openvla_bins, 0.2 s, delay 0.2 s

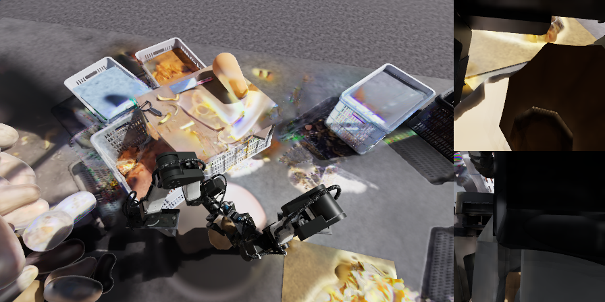R 17 301 888, -68 -19 70, 63 -63 45, 81. L 10 315 916, 64 76 10, -61 58 -54, 91. Camera 1268, 0 -50 -87

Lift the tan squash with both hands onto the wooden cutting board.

127 128 127 128 128 128 117 127 125 121 128 128 128 140
